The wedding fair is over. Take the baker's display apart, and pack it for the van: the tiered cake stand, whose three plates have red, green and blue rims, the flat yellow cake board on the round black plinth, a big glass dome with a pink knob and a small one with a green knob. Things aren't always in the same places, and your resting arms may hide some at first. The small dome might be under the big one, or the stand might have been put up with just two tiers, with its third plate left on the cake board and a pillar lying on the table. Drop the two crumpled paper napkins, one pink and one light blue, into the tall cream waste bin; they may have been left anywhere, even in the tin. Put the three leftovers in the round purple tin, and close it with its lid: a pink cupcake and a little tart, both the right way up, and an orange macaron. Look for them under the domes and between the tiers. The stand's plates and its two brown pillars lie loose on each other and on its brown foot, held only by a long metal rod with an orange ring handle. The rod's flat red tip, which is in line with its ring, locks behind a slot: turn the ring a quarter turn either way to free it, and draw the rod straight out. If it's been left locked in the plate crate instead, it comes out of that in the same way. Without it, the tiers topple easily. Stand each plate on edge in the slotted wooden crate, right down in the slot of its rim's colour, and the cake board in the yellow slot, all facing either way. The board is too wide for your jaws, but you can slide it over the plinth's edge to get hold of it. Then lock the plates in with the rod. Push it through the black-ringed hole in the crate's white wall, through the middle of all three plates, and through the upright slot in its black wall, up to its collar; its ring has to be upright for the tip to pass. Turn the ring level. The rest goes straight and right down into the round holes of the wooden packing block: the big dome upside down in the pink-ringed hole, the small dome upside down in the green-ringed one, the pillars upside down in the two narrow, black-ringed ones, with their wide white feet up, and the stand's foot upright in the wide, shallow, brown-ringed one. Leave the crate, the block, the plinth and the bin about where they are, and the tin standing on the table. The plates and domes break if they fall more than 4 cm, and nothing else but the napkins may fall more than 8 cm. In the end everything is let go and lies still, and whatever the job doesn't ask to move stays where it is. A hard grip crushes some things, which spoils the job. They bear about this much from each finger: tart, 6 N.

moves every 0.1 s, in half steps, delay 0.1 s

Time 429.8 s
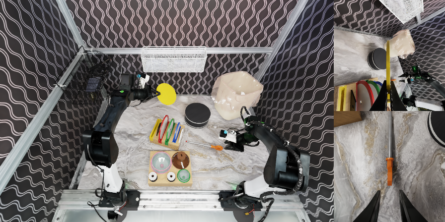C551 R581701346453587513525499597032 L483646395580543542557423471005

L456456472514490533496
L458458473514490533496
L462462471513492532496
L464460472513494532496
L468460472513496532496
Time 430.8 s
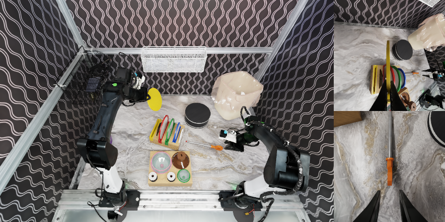C551 R581701346453587513525499597032 L471646386551573545586455476005

L483478475507502530496
L482488476504502531496
L485494479504502531496
L487502480501502532496
L490510482498502532496
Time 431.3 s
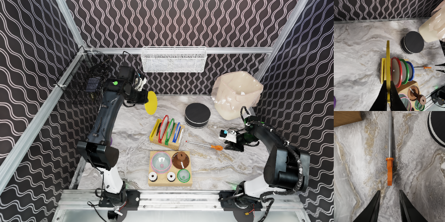C551 R581701346453587513525499597032 L468646380536583543593473474005

L494510484499502531496
L499520487498502529496
L501530487495502530496
L509540489493502526496
L511546490492502523496
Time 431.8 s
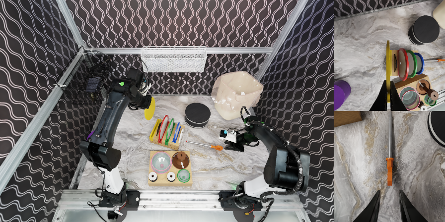C551 R581701346453587513525499597032 L469650375521590538595491471005

L512544493493500519496
L511540498494498513496
L511530502497496508496
L511526505500494504496
L511520509501494503496
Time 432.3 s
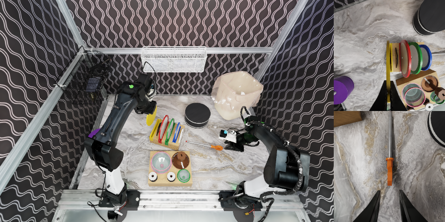C551 R581701346453587513525499597032 L471657371513594531595498468005

L512516510502494501496
L513516513503494499496
L515518514503494499496
L515518514503494499496
L511510516504494498496
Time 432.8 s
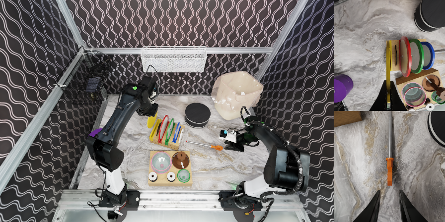C551 R581701346453587513525499597032 L473660370511595529595499467005

L508508517505494496496
L505506518505494496496
L505504518505494496496
L506502516507494497496
L506502516507494497496
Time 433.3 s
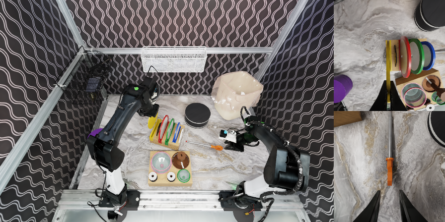C551 R581701346453587513525499597032 L473661371511595529595499468005

L505502515504494498496
L503498509
L503498507
L502496504
L502494501
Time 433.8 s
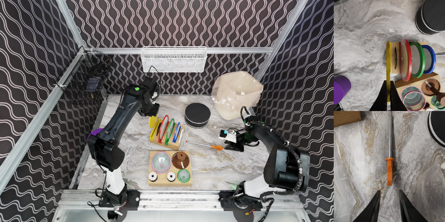C551 R581701346453587513525499597032 L474662372511595530596499470005

L502494501
L502494501
L500494500
hold
hold
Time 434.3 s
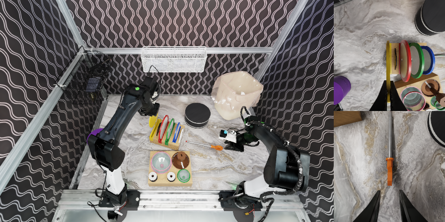C551 R581701346453587513525499597032 L474661372511594531596499470005

hold
L498510499
L498522499
L498538499
L498546496
L498532496
L499514497509500497496
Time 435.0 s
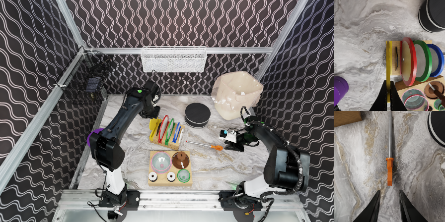C551 R581701346453587513525499597032 L474670372509596527596499471005

L500502500510502495496
L499498497510502495496
L499500497508500495496
L499506494507500497496
L497502493
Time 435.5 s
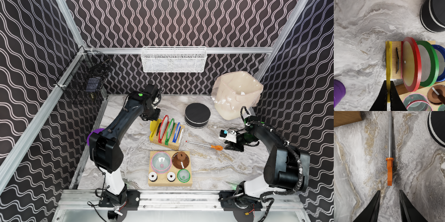C551 R581701346453587513525499597032 L474673373510595529596499470005

L497502493
L497500493
L497498493
L497494493
L497490493
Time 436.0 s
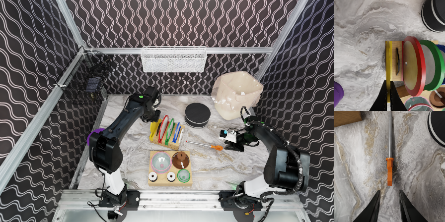C551 R581701346453587513525499597032 L474676373510595530596499470005

L497490491
L497490491
L497490491
L495490492
L498494496
